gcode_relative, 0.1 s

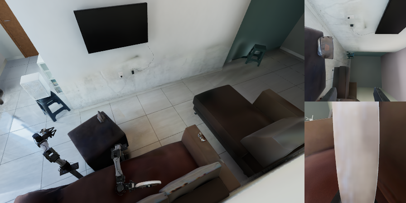R -553 -399 212, -33 -94 -4, -93 34 -14, 26. L 384 332 342, 63 -77 -5, 4 -4 100, 50. Camera -919 -391 1834, 62 -27 -74, -40 -92 0

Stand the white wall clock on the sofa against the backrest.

T1 G91 G1 X-3.7 Y-1.1 Z-6.4 A-0.2 B0.0 C0.6 S0.0
T2 G91 G1 X0.0 Y0.0 Z0.0 A0.0 B0.0 C0.0 S50.1
